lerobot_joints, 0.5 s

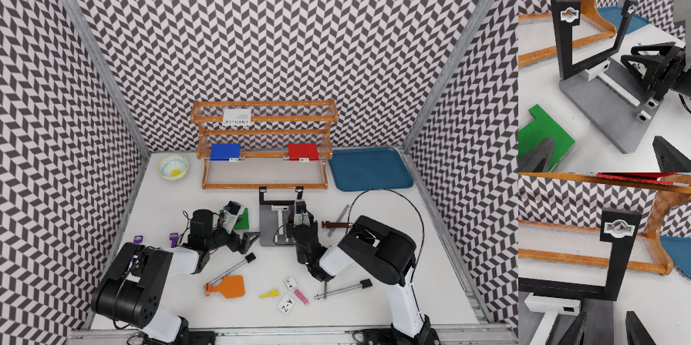R joints 47 121 42 63 46 6, 390 -59 58, 98 1 -20, 3 -100 9, 37. L joints -15 90 25 35 35 5, 322 116 74, 52 -75 -41, -74 -64 23, 93. Camera -104 64 875, 64 1 -77, -1 -100 -2
{"right_j1.pos": 47.5, "right_j2.pos": 121.0, "right_j3.pos": 41.8, "right_j4.pos": 63.3, "right_j5.pos": 45.7, "right_j6.pos": 6.4, "right_grip.pos": 40, "left_j1.pos": -15.2, "left_j2.pos": 89.9, "left_j3.pos": 25.1, "left_j4.pos": 34.7, "left_j5.pos": 35.5, "left_j6.pos": 5.2, "left_grip.pos": 100}

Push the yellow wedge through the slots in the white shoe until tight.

{"right_j1.pos": 47.8, "right_j2.pos": 108.7, "right_j3.pos": 32.7, "right_j4.pos": 60.9, "right_j5.pos": 35.9, "right_j6.pos": 3.0, "right_grip.pos": 30, "left_j1.pos": -15.2, "left_j2.pos": 90.4, "left_j3.pos": 24.9, "left_j4.pos": 35.4, "left_j5.pos": 37.4, "left_j6.pos": 7.3, "left_grip.pos": 100}
